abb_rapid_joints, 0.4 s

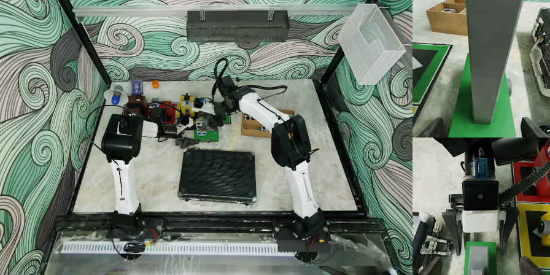R joints 30 132 114 -46 -44 -54, 405 68 123, -7 76 -65, 100 9 -1, 70. L joints -7 126 66 2 66 56, 400 96 24, 9 -94 -33, -99 -10 1, 71. Camera -136 26 888, 52 2 -85, 1 -100 -2
T_ROB_R: MoveAbsJ [29.9,131.5,114.0,-46.1,-44.1,-54.4], vmax, fine, tool0;
T_ROB_R: g_MoveTo 69.7;
T_ROB_L: MoveAbsJ [-6.9,126.3,66.3,1.8,66.0,55.8], vmax, fine, tool0;
T_ROB_L: g_MoveTo 70.9;

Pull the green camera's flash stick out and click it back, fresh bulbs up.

T_ROB_R: MoveAbsJ [29.9,131.5,114.0,-46.1,-43.9,-54.4], vmax, fine, tool0;
T_ROB_R: g_MoveTo 27.6;
T_ROB_L: MoveAbsJ [-6.9,126.3,66.3,2.0,65.9,55.8], vmax, fine, tool0;
T_ROB_L: g_MoveTo 36.4;
